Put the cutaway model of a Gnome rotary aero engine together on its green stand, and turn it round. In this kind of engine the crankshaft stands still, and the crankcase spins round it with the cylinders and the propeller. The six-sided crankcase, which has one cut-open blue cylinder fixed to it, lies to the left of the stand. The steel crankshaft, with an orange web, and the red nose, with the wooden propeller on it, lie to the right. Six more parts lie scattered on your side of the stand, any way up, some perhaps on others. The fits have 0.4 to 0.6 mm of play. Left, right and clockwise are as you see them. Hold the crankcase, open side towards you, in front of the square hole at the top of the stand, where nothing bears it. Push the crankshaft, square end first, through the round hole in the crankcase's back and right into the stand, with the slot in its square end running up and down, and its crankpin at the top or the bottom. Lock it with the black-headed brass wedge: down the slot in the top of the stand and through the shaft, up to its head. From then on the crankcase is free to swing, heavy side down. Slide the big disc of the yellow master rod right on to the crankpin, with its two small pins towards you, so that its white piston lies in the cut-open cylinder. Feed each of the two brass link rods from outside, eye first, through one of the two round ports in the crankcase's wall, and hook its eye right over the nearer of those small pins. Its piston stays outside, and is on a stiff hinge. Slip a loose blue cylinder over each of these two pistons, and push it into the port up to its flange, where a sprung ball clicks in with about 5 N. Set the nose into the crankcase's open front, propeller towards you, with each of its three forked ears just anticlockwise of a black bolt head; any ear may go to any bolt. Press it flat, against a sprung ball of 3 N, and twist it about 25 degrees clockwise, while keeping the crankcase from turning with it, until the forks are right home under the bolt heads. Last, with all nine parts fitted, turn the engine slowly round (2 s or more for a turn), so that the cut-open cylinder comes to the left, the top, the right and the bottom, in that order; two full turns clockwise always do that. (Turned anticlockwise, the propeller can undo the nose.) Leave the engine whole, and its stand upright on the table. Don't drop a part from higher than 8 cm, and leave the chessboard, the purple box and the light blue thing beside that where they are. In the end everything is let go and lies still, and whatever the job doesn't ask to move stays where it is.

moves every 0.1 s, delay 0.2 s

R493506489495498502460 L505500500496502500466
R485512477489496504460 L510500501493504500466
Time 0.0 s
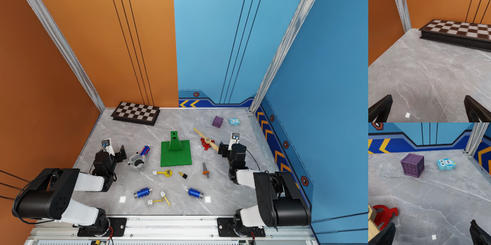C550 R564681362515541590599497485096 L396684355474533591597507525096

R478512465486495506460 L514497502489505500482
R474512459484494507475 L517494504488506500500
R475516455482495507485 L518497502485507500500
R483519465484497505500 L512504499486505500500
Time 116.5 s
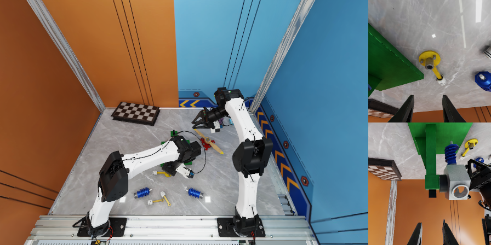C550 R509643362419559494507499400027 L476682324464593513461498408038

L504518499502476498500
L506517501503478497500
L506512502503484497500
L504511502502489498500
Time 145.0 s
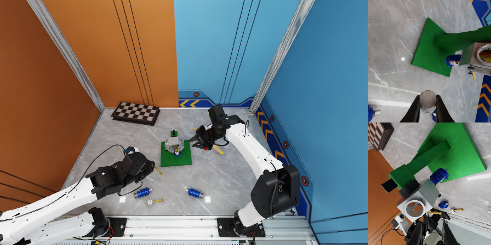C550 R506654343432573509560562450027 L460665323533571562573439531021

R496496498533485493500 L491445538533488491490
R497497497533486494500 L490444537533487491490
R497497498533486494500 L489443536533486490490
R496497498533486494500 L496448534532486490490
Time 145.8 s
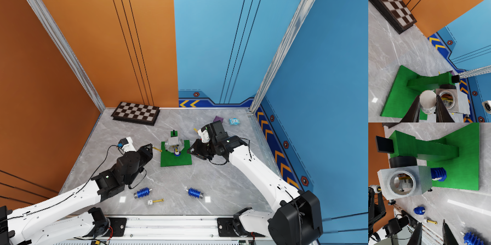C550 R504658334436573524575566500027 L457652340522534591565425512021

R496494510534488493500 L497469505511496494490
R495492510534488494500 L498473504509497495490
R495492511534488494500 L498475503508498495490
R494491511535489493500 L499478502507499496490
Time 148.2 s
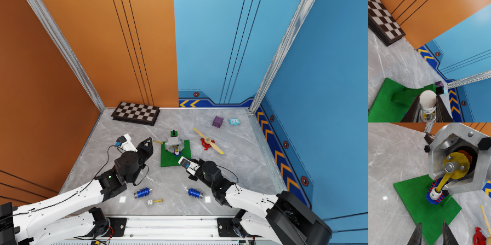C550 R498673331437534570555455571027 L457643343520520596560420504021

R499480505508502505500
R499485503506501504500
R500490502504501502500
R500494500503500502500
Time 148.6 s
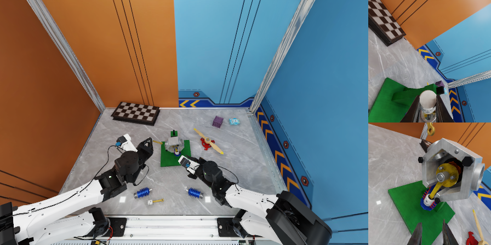C550 R498669333437528573557452567027 L457643343519520596560420505021

R500497500
hold
hold
hold
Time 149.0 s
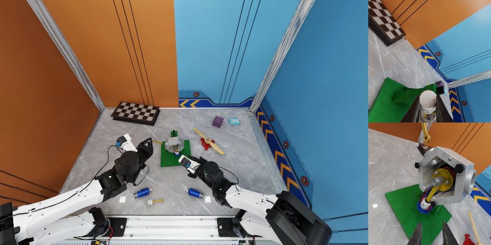C550 R498667333437524574558451565027 L457643343519520596560420505021

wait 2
L504502501500499500490
L509505502501498501490
L508503503501498500490
L503500504502496499490
L501498503503496498490
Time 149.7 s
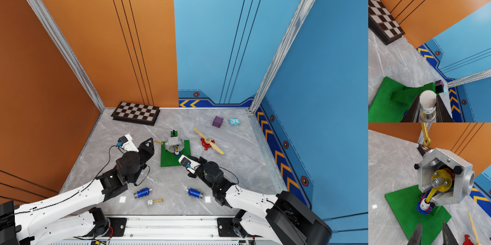C550 R498666333437524574558451565027 L459644343520520596560420504021

L505499503503496497490
L508505503502497498490
L510508503501497499490
L509508503501497499490
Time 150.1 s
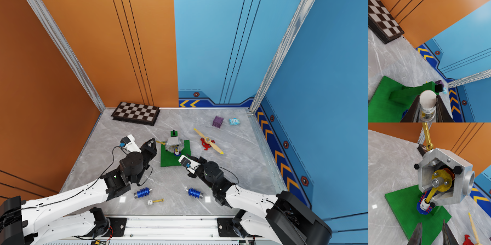C550 R498666333437524574558451565027 L461645343519520596560420504021

L509507503502497498490
L508506502502497498490
L507504500502497498490
L505503500502497498490
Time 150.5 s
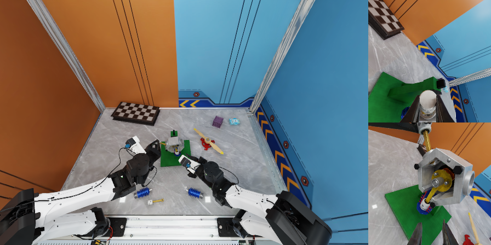C550 R498666333437524574558451565027 L465648343520520596561421504021

L504503500501497499490
L503505502
L504506502
L504507501500498500490
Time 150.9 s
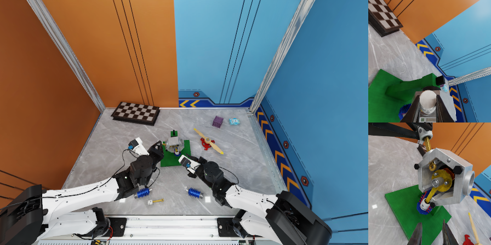C550 R498666333437524574558451565027 L468650343520519596560420504021

L502506501
L500503501
L499502502
L499502502
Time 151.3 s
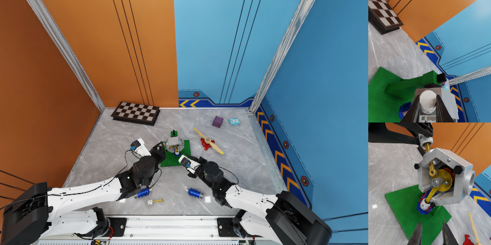C550 R498667333437524574558451565027 L469651343520520596560420504021

L498502502
L498502502
L498502501
hold
hold
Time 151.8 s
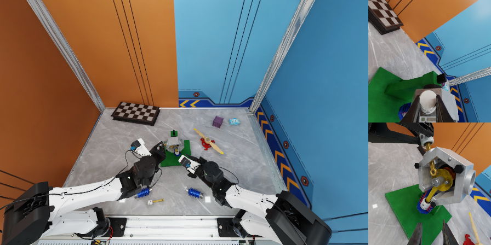C550 R498667333437524574558451565027 L469651343519520596560420505021

hold
hold
hold
hold
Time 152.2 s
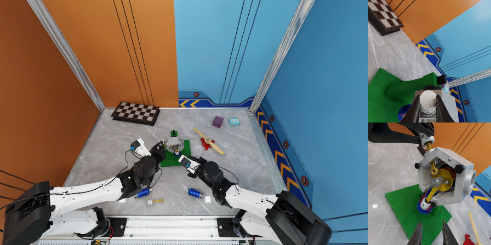C550 R498667333437524574558451565027 L469651343518519597560420505021

L500502499
L501501498
L501501498
hold
L500503500
L500504501499501502490
L500504502499500502490
L498502502
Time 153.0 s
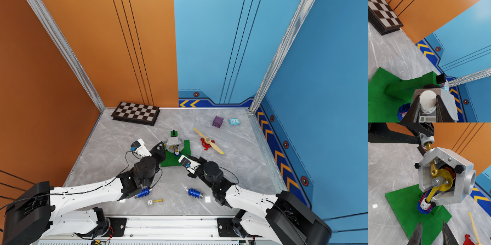C550 R498667333437524574558451565027 L470651343518519596560420505021

L499502501
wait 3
L499501502
L498501504500499501490
L498501504
L498501504
L499499504
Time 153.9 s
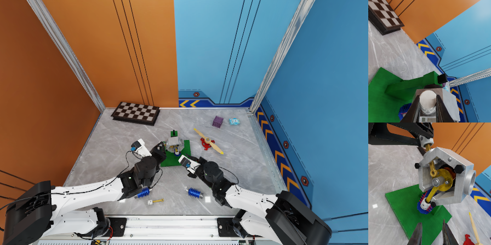C550 R498667333437524574558451565027 L470652343518520596560420505021

L499499504
L500499505
L500498505
L501497503
L501496501
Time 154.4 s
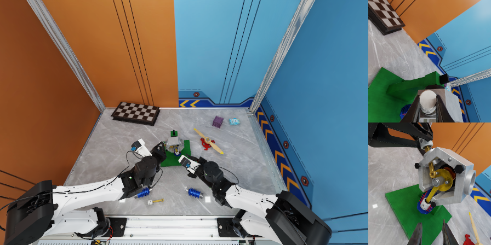C550 R498667333437524574558451565027 L469653343517520596561421506021

L501496502
L501496502
L501496502
L501496502
L501496502
L500496502
L500497501
L499498501
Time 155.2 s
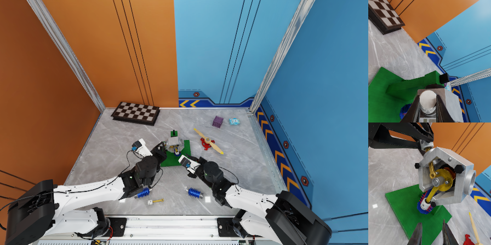C550 R498667333437524574558451565027 L470653344518520596561421506021

L499498501
L498499501
L498499501
L498499501
L498499501
L498499501
L498499501
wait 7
L499500499500500500490
L500500498
L500500498
L500500498
L500498498
L499496497500501499490
L498496499
L497496500500500499490
L497497500
L498497499
L498497499
L498497499
L498497499
L498497499
L499498499
L499499500
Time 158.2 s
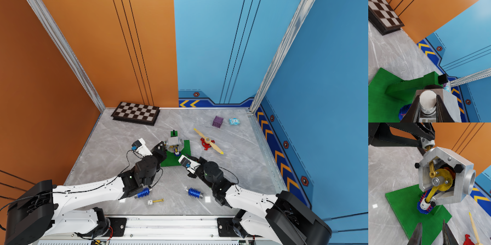C550 R498667333437524574558451565027 L470652344518520596561421505021

hold
hold
hold
hold
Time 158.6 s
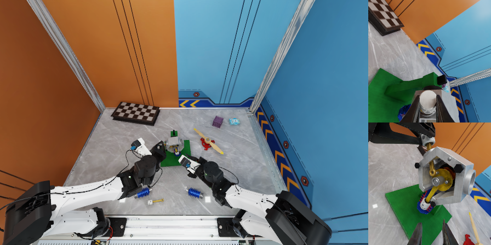C550 R498667333437524574558451565027 L469651344518520596561421505021

L501501498
L503501496500501500490
L502501496
L502501496
L504500496
L505501496500502500490
L504501498
L503501499500501500490
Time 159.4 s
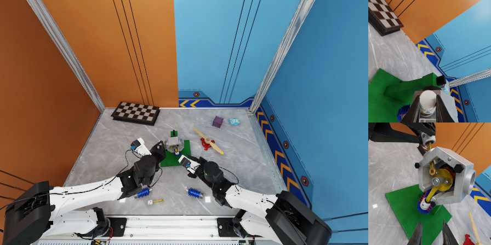C550 R498667333437524574558451565027 L469651344518519596560420505021

L503501499
L503501499
L503501498
L503501498
L503501498
L503501499
L503501499
L503501499
L503501499
L503501499
L502501499
L502502499
L502502499
L502503499
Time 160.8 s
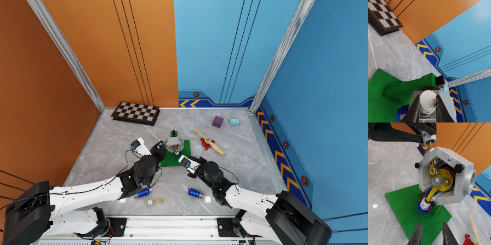C550 R498667333437524574558451565027 L470650344518519597559420504021

L501503499
L501503500
L500503500
L501503500
L500502499
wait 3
L502501497
L503501495500502501490
L502501496
L501501497
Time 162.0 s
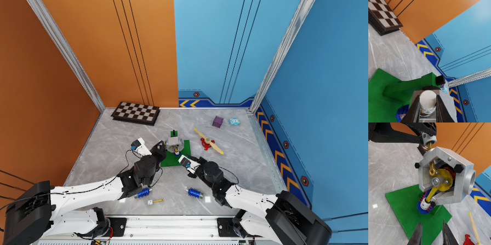C550 R498667333437524574558451565027 L470651343518519596560420504021

L501500499
L503500499
L502500500
L501500501500500500490
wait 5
L501498501
L501498501
L501498501
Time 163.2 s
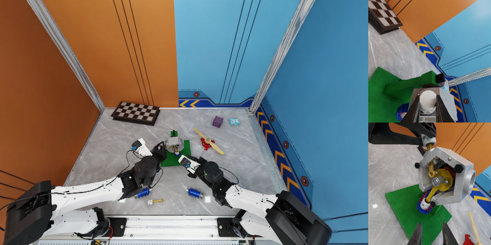C550 R498667333437524574558451565027 L471651343519519596560420504021

L501498500
L501498500
L501498500
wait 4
L502499499
L503499498
L502499498
hold
hold
hold
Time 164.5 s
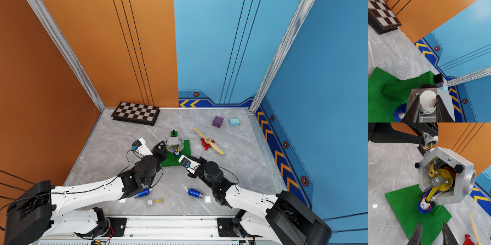C550 R498667333437524574558451565027 L471650343519519596559420504021

hold
L500501499500500499490
L500501499500501496490
L499502500500500495490
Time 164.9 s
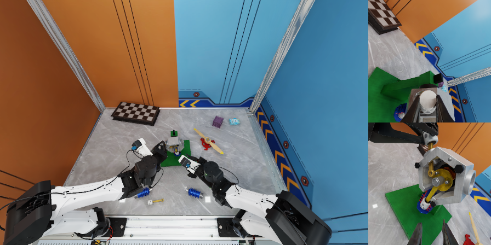C550 R498667333437524574558451565027 L471650343519518596559420504021

L497502501500499493490
L497503500499499492490
L496505500499500492490
L496506500499500492490
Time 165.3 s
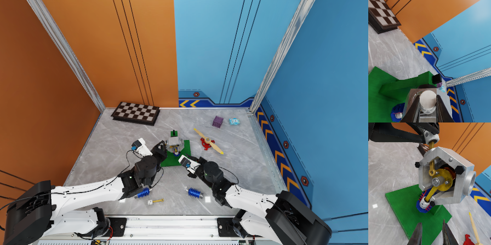C550 R498667333437524574558451565027 L471650343519518597557418504021

L496507499499500492490
L497507499499500492490
L497507499499500492490
L497507499499501492490
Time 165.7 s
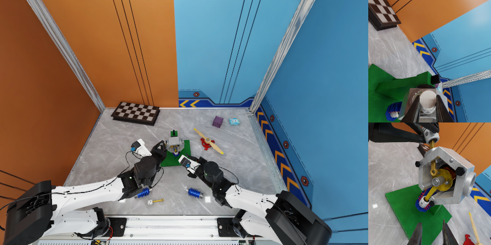C550 R498667333437524574558451565027 L471650343519516597551414504021

L497508499499501491490
L497507499500501493490
L497507500500501495490
L498506500
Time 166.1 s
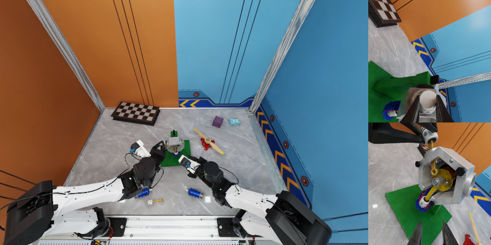C550 R498667333437524574558451565027 L470650343519515597545411505021

L498506500
L498506500
L498507500
L498506500
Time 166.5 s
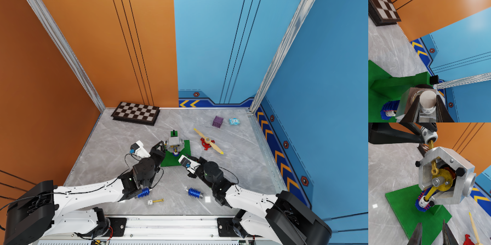C550 R498667333437524574558451565027 L470650343520514597543410504021

L498505501
L499504501
L499503500
L499502500
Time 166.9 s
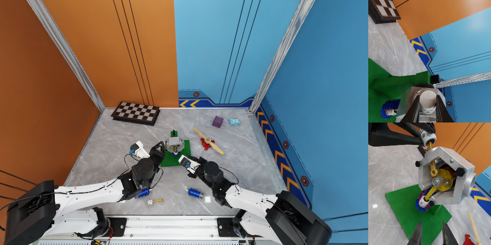C550 R498667333437524574558451565027 L470651343521514597541409504021

L499502500
L499502500
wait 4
L500501501
L501500502
L501500502
L501499502
L501498502500499501490
L501497503
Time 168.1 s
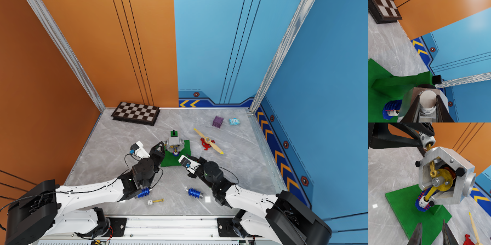C550 R498667333437524574558451565027 L470652343521515597542409505021

L501497503
L501496503
L503495501
L504495500
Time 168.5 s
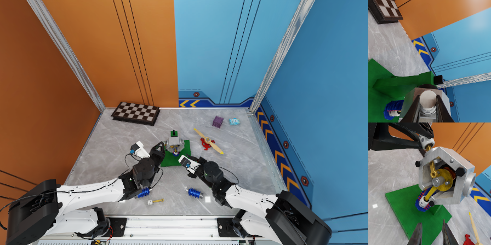C550 R498667333437524574558451565027 L470652343521515597542410505021

L504495500
L504495500
L504495500
L503495500
L502495501
L502494501
L502495501
L501496501
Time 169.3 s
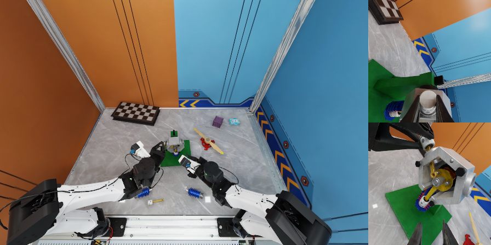C550 R498667333437524574558451565027 L470652344520516597543410506021

L499498501
L500498500
L500498500
L500498500
L499498501
L500498500
L500498500
hold
L499498501
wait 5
L500500498500501499490
L500501497
L500501497
L499501498
L499500498
L498499498
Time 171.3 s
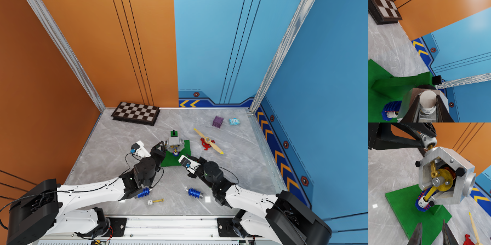C550 R498667333437524574558451565027 L470651344520515597543410505021

L497499499
L496499500
L497499500
L498500499
L498501499
L498501499
L498501499
L498501499
L499502499
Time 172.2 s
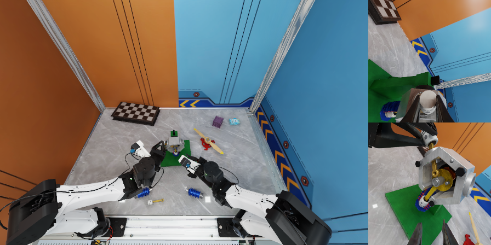C550 R498667333437524574558451565027 L471651344520514597542409504021

L499505499
L499507499
L499507499
L499505499
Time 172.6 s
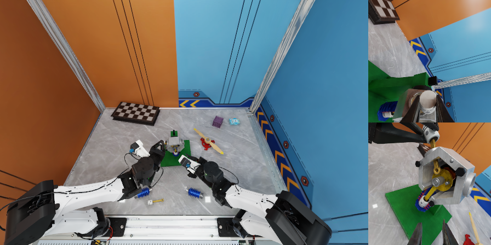C550 R498667333437524574558451565027 L470650343521513597541409504021

L500502500
hold
hold
hold
